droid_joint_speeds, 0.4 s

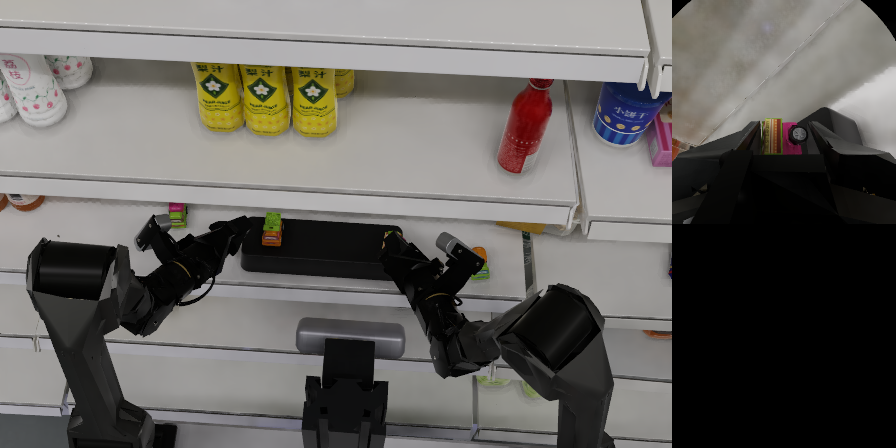R joints 48 107 -27 31 -57 45, 328 -69 115, 87 35 -34, -3 -67 -74, 35. L joints -2 106 -18 32 -60 -74, 342 187 100, 78 -48 -40, -12 51 -85, 47. Camera -255 -9 1248, 48 3 -88, 7 -100 0

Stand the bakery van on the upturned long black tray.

[-0.17, -0.03, -0.24, -0.39, 0.47, 0.43, 0.65, 0.00, 0.00, 0.00, 0.00, 0.00, 0.00, 0.44]
